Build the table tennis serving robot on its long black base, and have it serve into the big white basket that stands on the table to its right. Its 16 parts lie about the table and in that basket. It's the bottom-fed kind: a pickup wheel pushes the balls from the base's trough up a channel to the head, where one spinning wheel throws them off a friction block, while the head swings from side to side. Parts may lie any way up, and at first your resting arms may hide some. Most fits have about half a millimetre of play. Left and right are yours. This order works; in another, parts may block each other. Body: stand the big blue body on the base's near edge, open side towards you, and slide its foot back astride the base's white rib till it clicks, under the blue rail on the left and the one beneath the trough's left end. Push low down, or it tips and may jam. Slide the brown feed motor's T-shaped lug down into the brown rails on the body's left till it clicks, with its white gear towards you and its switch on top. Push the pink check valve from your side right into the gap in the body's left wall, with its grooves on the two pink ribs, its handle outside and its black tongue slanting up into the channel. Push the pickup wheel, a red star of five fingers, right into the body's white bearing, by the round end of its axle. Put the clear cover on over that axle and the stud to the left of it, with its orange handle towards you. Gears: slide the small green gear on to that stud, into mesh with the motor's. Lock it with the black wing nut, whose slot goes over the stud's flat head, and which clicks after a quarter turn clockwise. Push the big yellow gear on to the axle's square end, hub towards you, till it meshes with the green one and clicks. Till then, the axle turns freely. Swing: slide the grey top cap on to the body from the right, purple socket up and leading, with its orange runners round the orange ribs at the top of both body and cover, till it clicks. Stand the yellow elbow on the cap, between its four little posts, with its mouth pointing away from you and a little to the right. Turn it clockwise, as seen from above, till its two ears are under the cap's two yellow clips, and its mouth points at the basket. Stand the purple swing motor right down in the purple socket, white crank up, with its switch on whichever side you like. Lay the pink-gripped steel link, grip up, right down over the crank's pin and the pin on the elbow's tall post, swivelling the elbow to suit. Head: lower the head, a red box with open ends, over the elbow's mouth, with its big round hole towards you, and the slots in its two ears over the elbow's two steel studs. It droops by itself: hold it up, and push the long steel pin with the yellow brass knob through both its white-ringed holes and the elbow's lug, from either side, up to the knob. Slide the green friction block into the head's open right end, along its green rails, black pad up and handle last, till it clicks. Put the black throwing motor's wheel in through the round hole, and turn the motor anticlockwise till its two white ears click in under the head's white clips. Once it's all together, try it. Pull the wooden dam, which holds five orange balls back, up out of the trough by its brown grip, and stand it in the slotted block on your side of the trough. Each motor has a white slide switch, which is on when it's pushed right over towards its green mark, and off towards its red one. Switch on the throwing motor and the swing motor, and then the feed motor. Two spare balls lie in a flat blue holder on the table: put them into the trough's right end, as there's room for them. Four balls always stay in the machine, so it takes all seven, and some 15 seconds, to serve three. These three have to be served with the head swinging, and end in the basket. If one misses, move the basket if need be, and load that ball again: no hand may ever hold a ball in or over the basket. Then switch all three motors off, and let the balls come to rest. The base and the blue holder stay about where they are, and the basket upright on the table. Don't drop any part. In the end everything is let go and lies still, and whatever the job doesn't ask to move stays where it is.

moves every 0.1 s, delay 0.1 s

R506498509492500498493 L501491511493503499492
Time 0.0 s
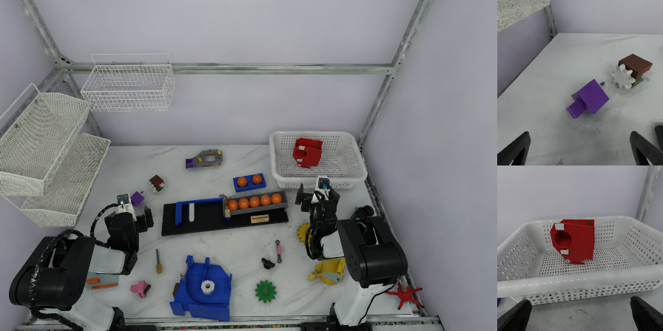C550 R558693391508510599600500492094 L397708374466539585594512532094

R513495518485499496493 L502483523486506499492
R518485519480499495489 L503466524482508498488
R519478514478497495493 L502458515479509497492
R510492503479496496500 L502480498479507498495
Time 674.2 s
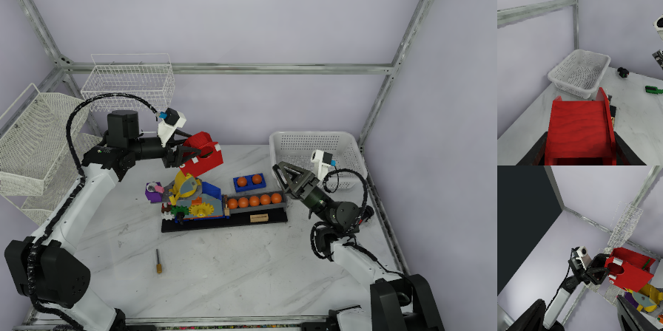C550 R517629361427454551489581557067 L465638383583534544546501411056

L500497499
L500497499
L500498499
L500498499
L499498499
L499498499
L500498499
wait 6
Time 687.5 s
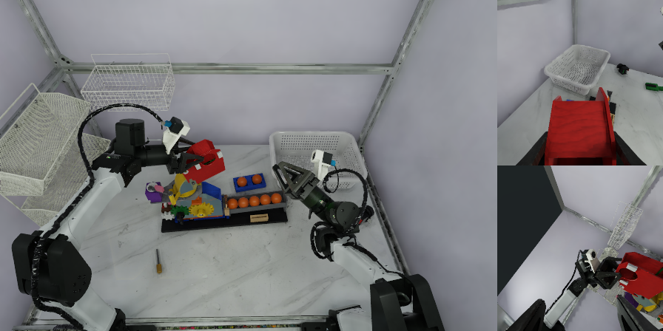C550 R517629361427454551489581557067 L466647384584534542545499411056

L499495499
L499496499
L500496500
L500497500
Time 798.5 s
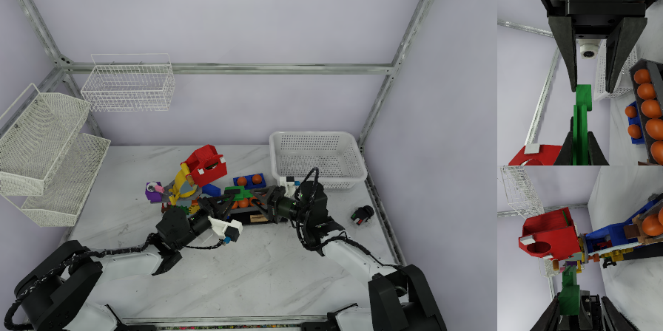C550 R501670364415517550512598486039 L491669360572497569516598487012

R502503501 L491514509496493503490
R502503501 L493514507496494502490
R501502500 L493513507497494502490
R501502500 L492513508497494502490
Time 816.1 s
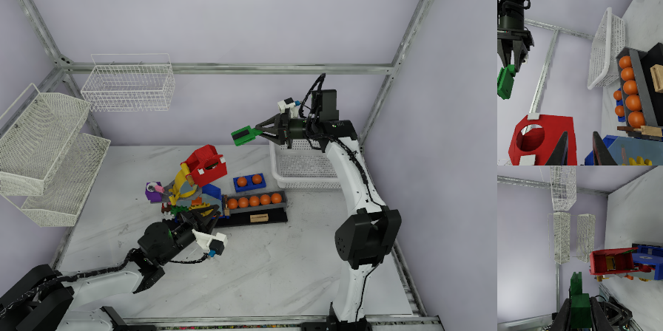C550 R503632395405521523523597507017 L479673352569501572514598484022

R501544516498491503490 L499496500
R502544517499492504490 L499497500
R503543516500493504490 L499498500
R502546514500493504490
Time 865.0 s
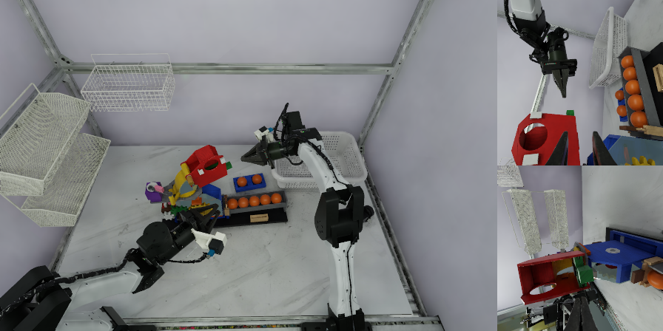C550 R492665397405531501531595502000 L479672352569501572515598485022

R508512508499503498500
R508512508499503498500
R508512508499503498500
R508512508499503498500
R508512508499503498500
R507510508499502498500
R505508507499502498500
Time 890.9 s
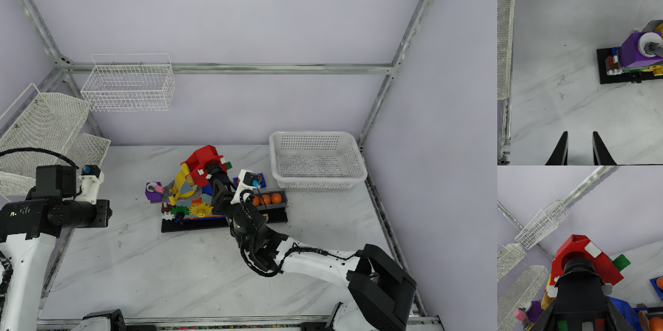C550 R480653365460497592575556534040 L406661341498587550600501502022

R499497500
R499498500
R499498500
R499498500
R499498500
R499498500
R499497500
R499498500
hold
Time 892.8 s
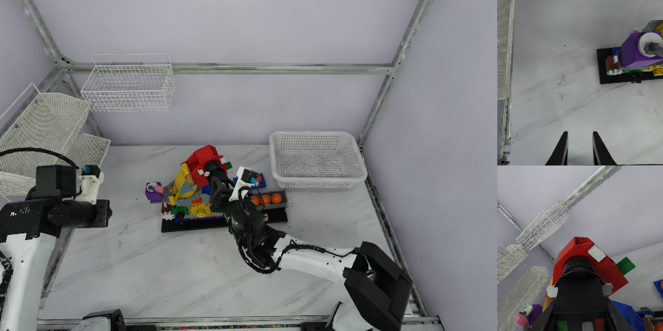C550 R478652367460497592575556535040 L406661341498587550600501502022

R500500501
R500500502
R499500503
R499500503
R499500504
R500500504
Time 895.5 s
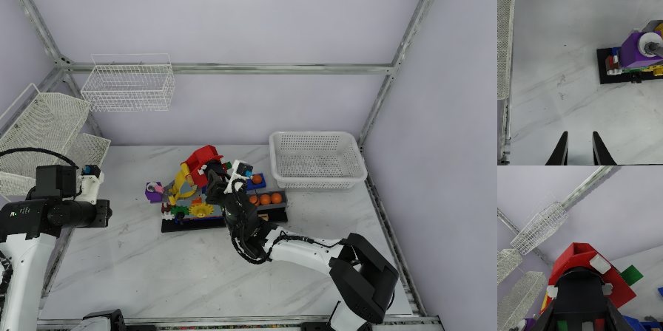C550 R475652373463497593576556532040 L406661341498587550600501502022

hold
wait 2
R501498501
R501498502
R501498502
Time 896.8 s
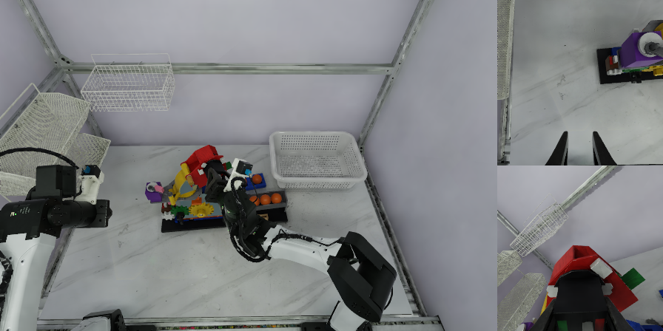C550 R475652374463496593576557532040 L406661341498587550600501502022

R499500503
R499500503
R499499503
R498500504
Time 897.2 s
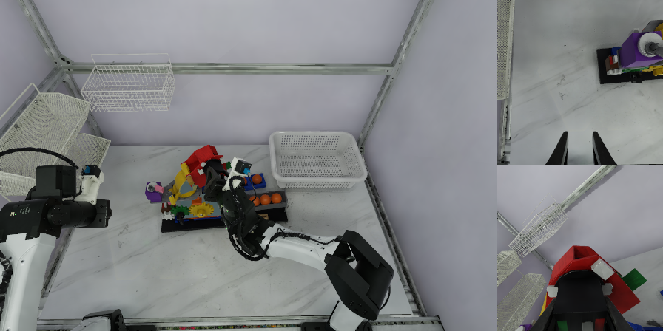C550 R475652375464496593576557532040 L406661341498587550600501502022

R499500502
hold
hold
hold
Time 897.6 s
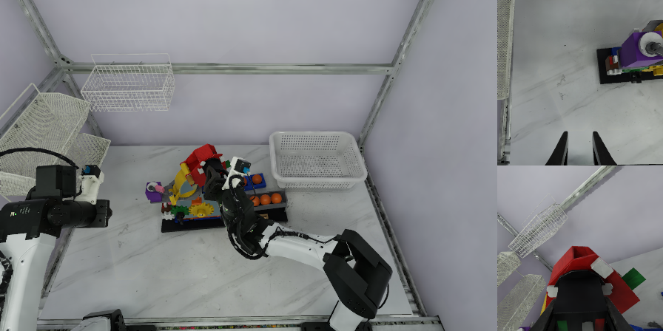C550 R474652376464496593576557532040 L406661341498587550600501502022

hold
R500500501500499500490
R500501502499497499490
R500501502499495499490
R500501502499494498490
R500501500498494498490
R500501499498493497490
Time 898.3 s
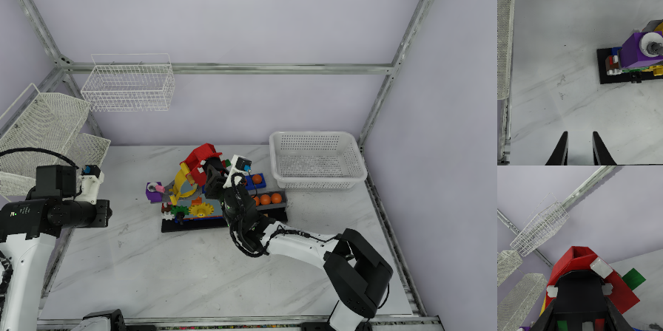C550 R474652377460496592575557535040 L406661341498587550600501502022

R500501498498494497490
R500501497498495497490
R500502496498497498490
R500502495498498498490
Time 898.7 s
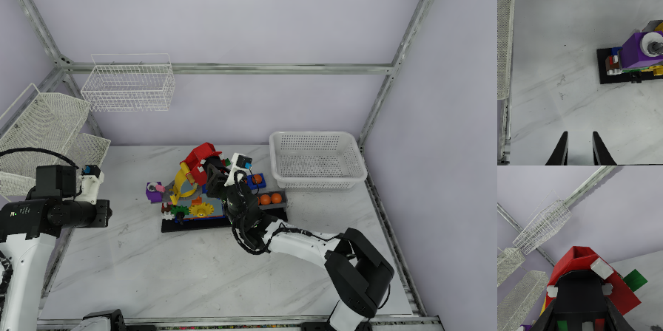C550 R474652378458496591574557537040 L406661341498587550600501502022

R500502495498498498490
R500502495498498498490
R500502495498498498490
R500502495498498498490
R500502495498498498490
R500502496498498498490
R500502497
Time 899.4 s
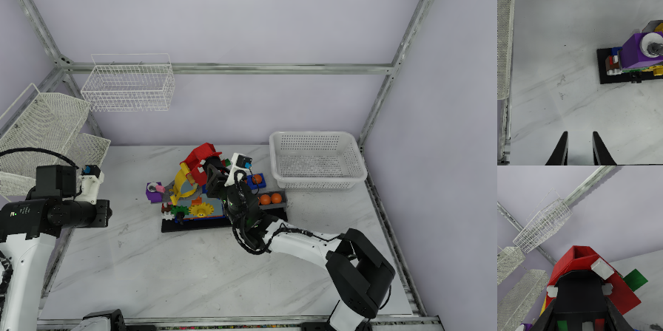C550 R474652378457498590574556537040 L406661341498587550600501502022

R500501498
R500501498
R500501498
R500501498
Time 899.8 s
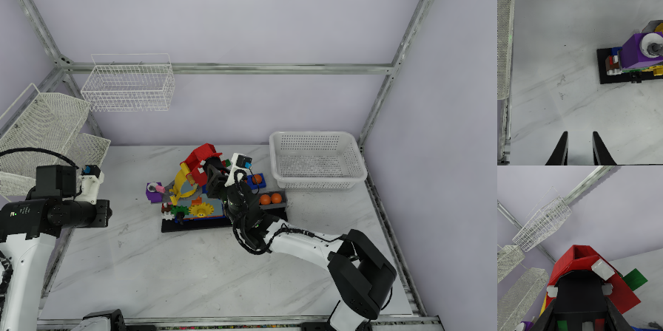C550 R474652377457498590574556537040 L406661341498587550600501502022

R500501498
hold
hold
hold
hold
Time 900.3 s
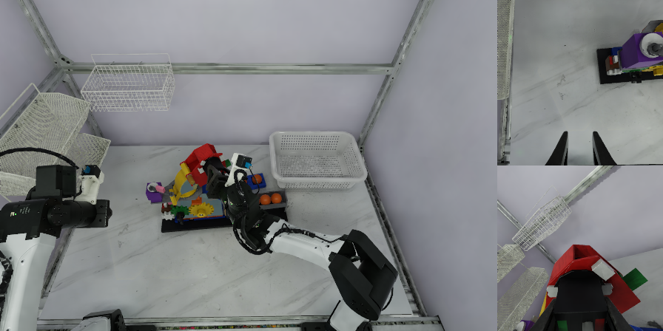C550 R474652377456499590575556537040 L406661341498587550600501502022

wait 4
R500501502500498500490
R501501504500497500490
R500501503500497500490
hold
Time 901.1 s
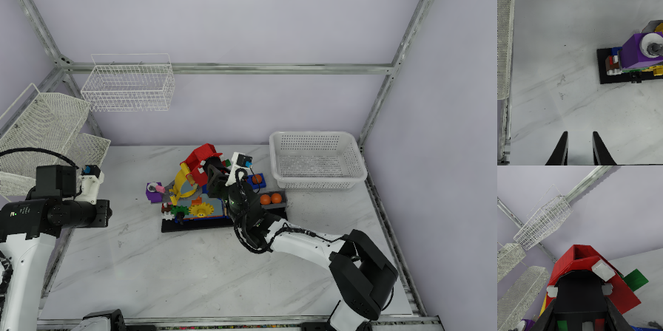C550 R474652378454499589573556539040 L406661341498587550600501502022

hold
hold
hold
R500501500503500495490
R499501500506500489490
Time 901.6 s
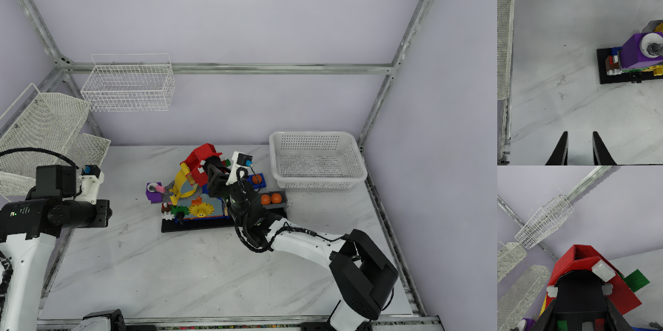C550 R474652378453499588573555539040 L406661341498587550600501502022

R499501500509500484490
R499501500510500481490
R499501500511501480490
R499501500512501479490
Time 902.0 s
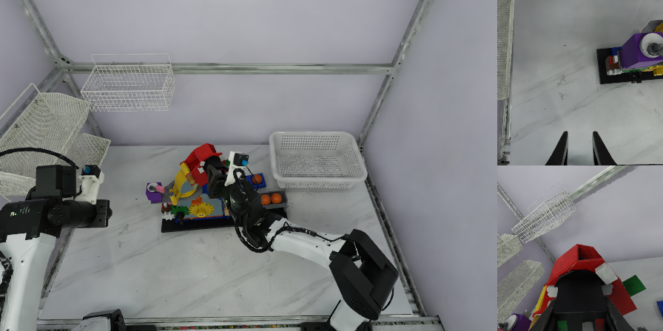C550 R474651378453499588580541544040 L406661341498587550600501502022

R499501501512501479490
R500501502512501479490
R500501502512502479490
R500501502512502479490
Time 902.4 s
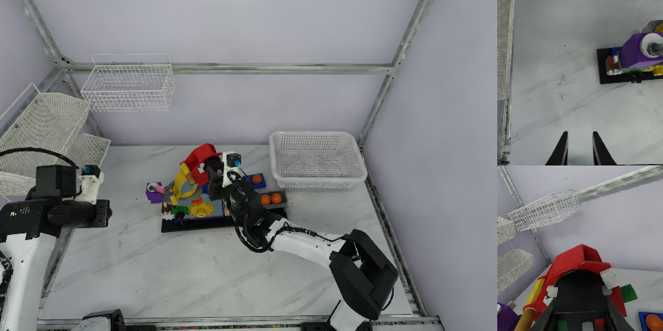C550 R473651377451499587585519548040 L406661341498587550600501502022

R500501502512502479490
R499501502512502478490
R499502502512502478490
R499502502512502478490
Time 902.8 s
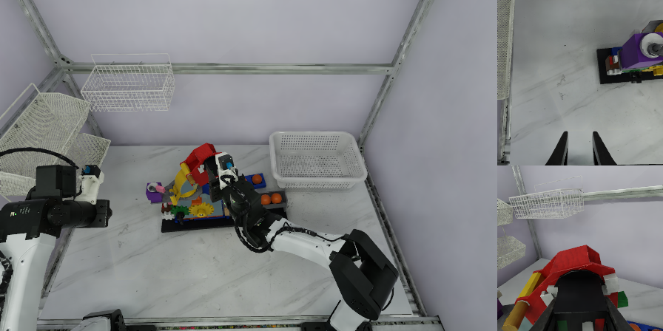C550 R472651377450498586586499550040 L406661341498587550600501502022

R500503503512503477490
R500503503512503477490
R500503503510503482490
R500503503507503488490
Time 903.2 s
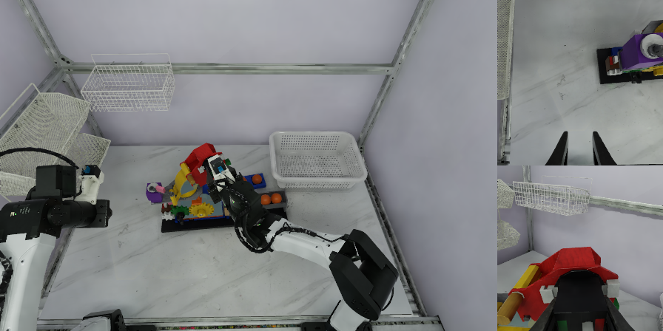C550 R472651376449499586584478550040 L406661341498587550600501502022

R500503503504503493490
R501504504503503494490
R501504504502503495490
R501504505502503495490
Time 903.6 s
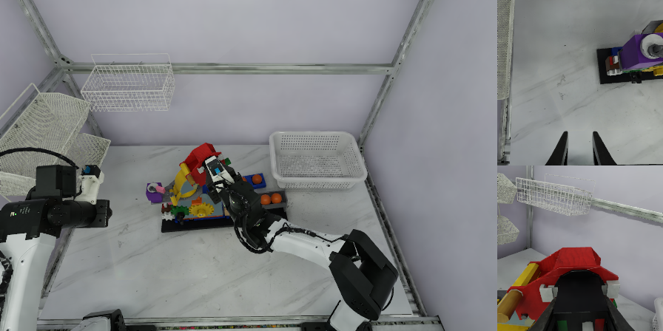C550 R471650376449498586583475549040 L406661341498587550600501502022

R501504504502503495490
R501504504502503495490
R501504504502503495490
R501504505502503495490
R501504504502503495490
R501504504502503495490
R501504505502503495490
R501502503501502498490
R502500501500500500490
R501500501500500500522
R501500501500501500522
R500500500500501500520
R501502501
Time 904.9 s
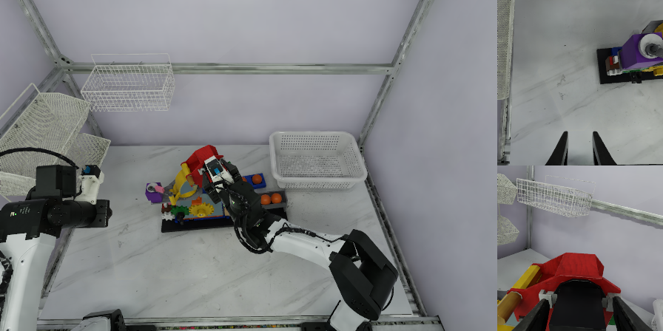C550 R471650376449498586583474549060 L406661341498587550600501502022

R502503501
R502504501
R501504501
R501504501
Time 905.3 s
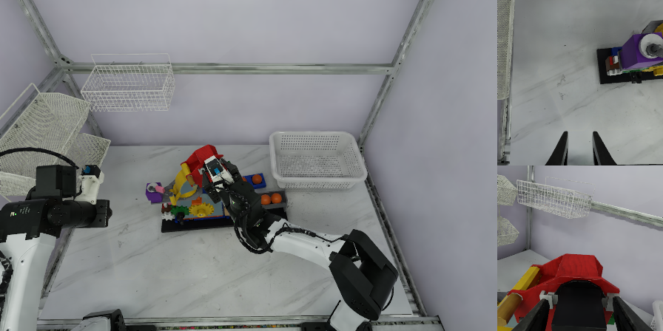C550 R472649376449497586583474549060 L406661341498587550600501502022

R501504501
R501504501
R502504501
R502504501
R502504501
R501504501
R501504501
R502505501
R502504501
R501504501
R501504501
R501504501
R501504501
R501504501
R501504501
R501504501
R501504501
R500504501
R500504500
R500503500
R500503500
R500503500
R500503500
R500503501
R500502501
hold
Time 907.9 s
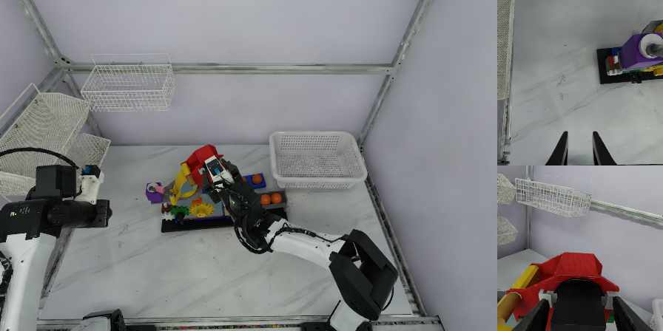C550 R472650376449498586584475549060 L406661341498587550600501502022

hold
R501501494
R503502489
R507502484
R507503481
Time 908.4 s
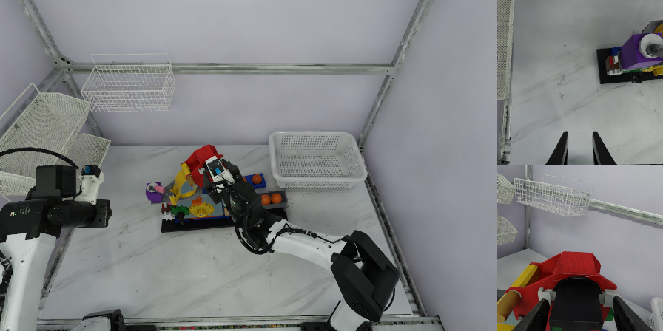C550 R473650374450498586584475548060 L406661341498587550600501502022

R505503484
R505504487
R505505490
R505506490
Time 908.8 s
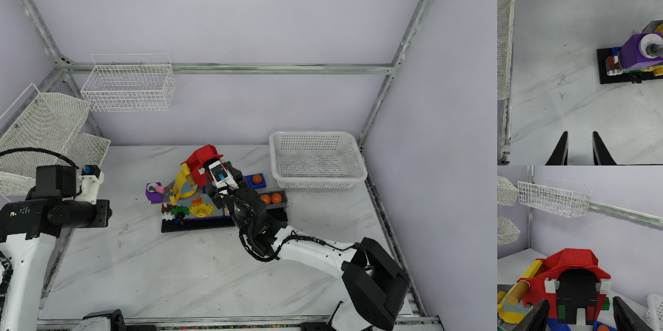C550 R475649371450497586584475548060 L406661341498587550600501502022

R504505490
R504506489
R504506489
R502506492
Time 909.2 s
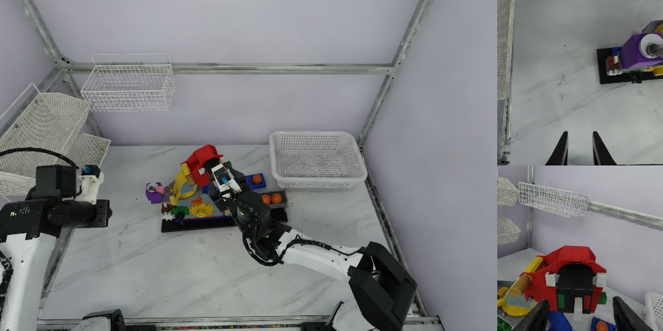C550 R477649368450497586584475548060 L406661341498587550600501502022

R500506495
R499508497
R499509497
R498509497
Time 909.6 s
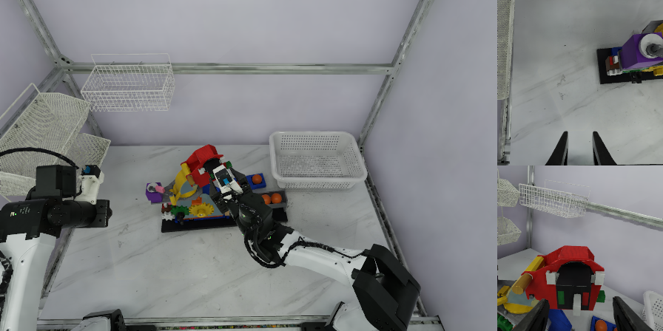C550 R478648367450497587584475548060 L406661341498587550600501502022

R498508497
R498508497
R498508497
R498508497
R498507497
R498507497
R499506498
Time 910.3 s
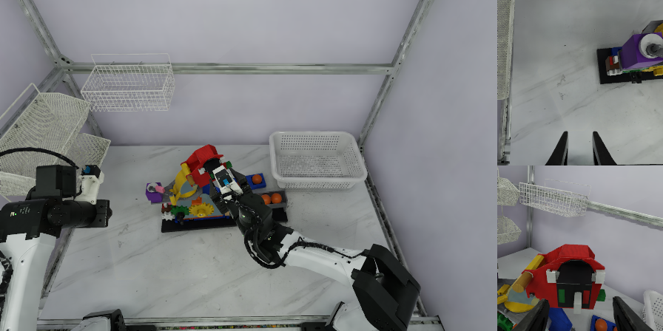C550 R478649367450497587584475548060 L406661341498587550600501502022

R499506498
R499506498
R499506499
R499505499
R499505498
R499505499
R499505498
R499505498
R499505499
R499505499
R509501488499499498500
R519496478499498497500
R527492469499498497500
R520492476499498497500
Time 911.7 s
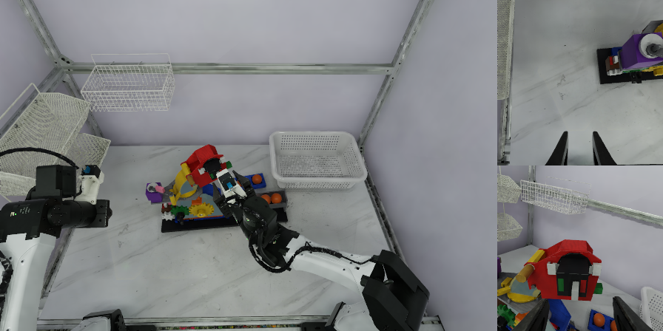C550 R483646362449497586584475549060 L406661341498587550600501502022

R514505484497494490500
R509522491495491481500
R500539499493487474494
R492545505493485472494
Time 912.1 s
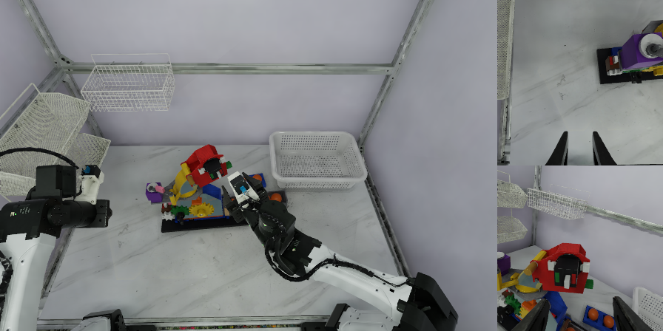C550 R488643357446500584581472552059 L406661341498587550600501502022

R483551509492481472494
R479550511491479474500
R480546510491477477500
R482543507491476479500
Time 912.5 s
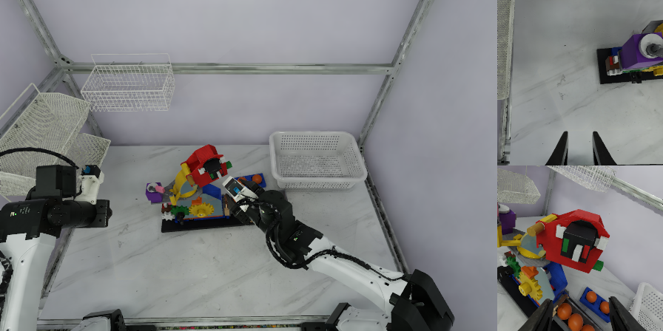C550 R486659362437524574562458567053 L406661341498587550600501502022

R485542504490474481500
R487543502489473483500
R491543499488472486493
R494544496486471488493
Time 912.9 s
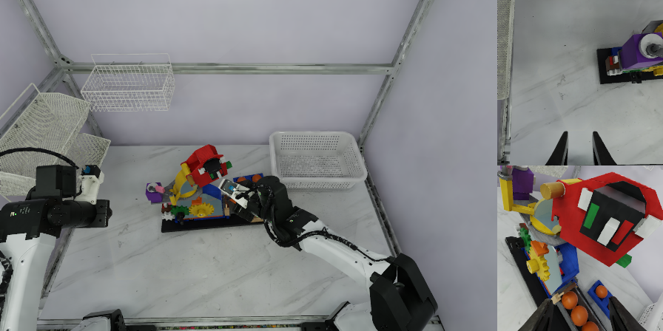C550 R484669365430540559543457579051 L406661341498587550600501502022

R497541493485471492494
R499538491484470495500
R502533488483470500500
R504530486482470504500
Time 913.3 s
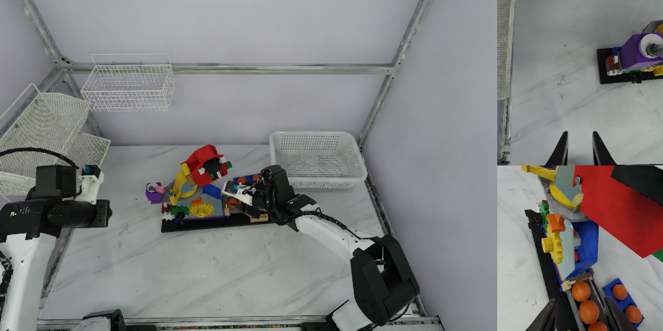C550 R486681367423554534519468593044 L406661341498587550600501502022

R507523485481472509500
R509518483481473512500
R511510485481475517500
R512504488481477521500
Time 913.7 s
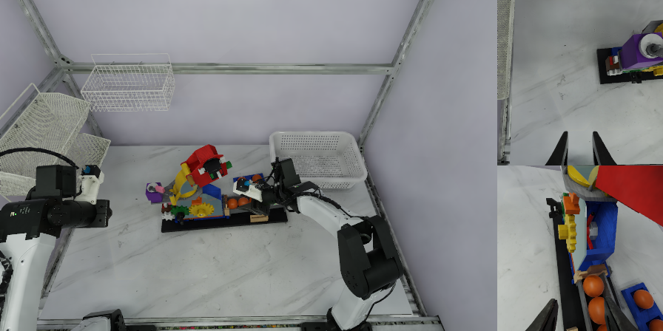C550 R490687368416552513504482598044 L406661341498587550600501502022

R507505501483481521500
R502507511486485520500
R498508514488488518500
R492510508490491514500
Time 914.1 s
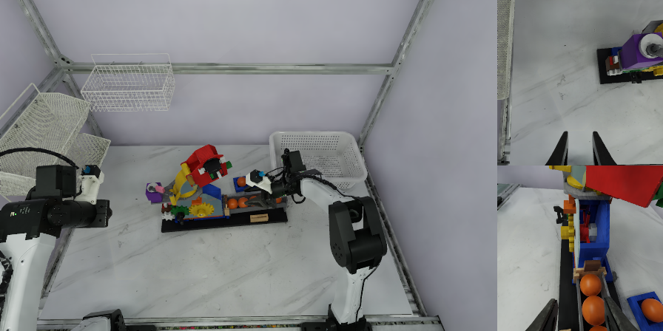C550 R494689375408539497494493600044 L406661341498587550600501502022

R487509502491493511500
R485509500493494508500
R484508501494495507500
R485508501494496506500
